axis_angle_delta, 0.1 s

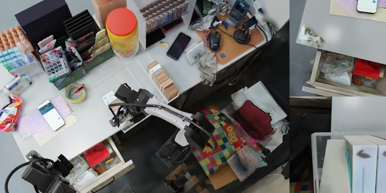R 243 -114 119, 11 26 -96, 98 -20 6, 23. L 276 245 298, 47 -2 -88, -1 -100 1, 92. Camera 3 46 1442, 19 -20 -96, -72 -70 1

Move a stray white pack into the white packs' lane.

right position: -0.8 -0.1 -1.2; rotation: -0.98 0.15 -0.16 5.9; gripper: 0.0
left position: 0.0 0.0 0.0; rotation: -0.08 -0.99 -0.14 0.1
